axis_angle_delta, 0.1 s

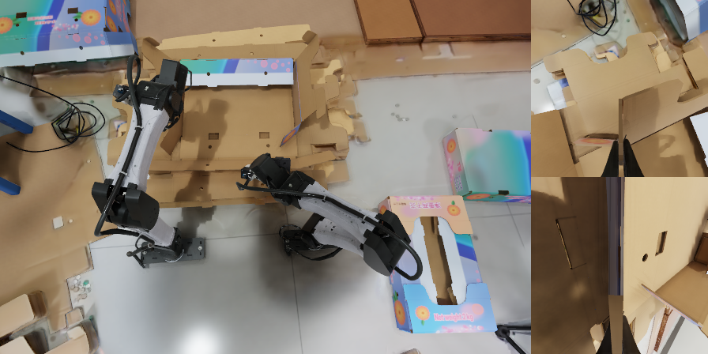R 230 -128 131, 70 -7 -71, 71 -4 71, 3. L 356 233 268, 41 49 -77, 90 -37 24, 3. Camera -151 -29 1017, 36 -6 -93, -8 -100 3

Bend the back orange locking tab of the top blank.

right position: 0.1 -0.3 0.0; rotation: -0.10 -0.73 -0.67 1.3; gripper: 0.0
left position: 1.0 -0.3 1.1; rotation: 0.12 0.25 0.96 10.4; gripper: 0.0
